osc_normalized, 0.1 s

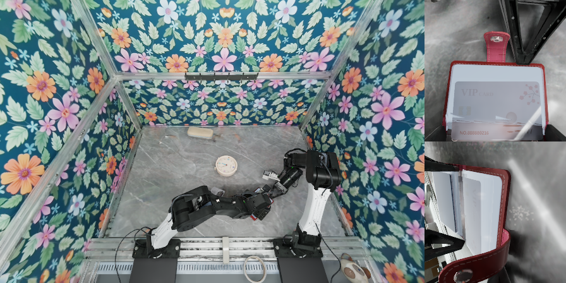R 232 -253 11, -47 63 -62, 46 -43 -78, 0. L 199 -168 20, 43 -48 -76, -74 -67 0, 93. Camera -110 62 911, 62 0 -78, 0 -100 0

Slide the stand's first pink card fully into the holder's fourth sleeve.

[0.000, 0.000, 0.000, 0.000, 0.000, 0.000, 1.00, -0.002, 0.004, 0.034, 0.000, 0.000, 0.000, -0.98]
